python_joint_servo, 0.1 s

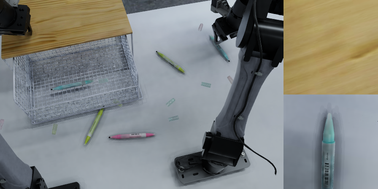R joints -28 120 93 -54 -4 -39, 389 -421 59, 16 0 -99, 19 -98 3, 60. L joints -2 106 102 -64 6 14, 431 202 199, 36 -11 -93, -30 -95 -1, 27. Camera -124 -4 703, 48 -11 -87, -23 -97 0
right.servo_j([-0.490, 2.089, 1.617, -0.941, -0.068, -0.686])
right.gripper.move(0.060)
left.servo_j([-0.027, 1.851, 1.782, -1.121, 0.107, 0.249])
left.gripper.move(0.027)

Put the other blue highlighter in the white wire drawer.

right.servo_j([-0.490, 2.129, 1.564, -0.880, -0.087, -0.663])
left.servo_j([-0.024, 1.866, 1.765, -1.109, 0.110, 0.240])
